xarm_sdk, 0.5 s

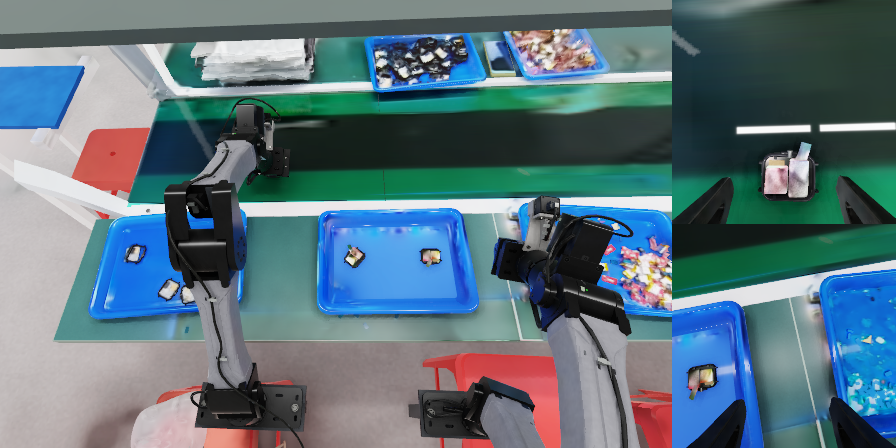R 277 -286 141, 62 -10 -78, -16 -99 -1, 62. L 560 239 24, 48 -1 -88, -2 -100 0, 76. Camera 6 18 772, 46 5 -89, 3 -100 -4
right.set_servo_cartesian([276.7, -286.1, 140.9, -179.6, -39.2, -9.4])
right.set_gripper_position(576)
left.set_servo_cartesian([560.1, 239.3, 23.9, -179.7, -28.8, -1.6])
left.set_gripper_position(701)

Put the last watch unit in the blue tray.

right.set_gripper_position(587)
left.set_servo_cartesian([560.1, 237.6, -2.7, -179.4, -27.0, -3.0])
left.set_gripper_position(667)
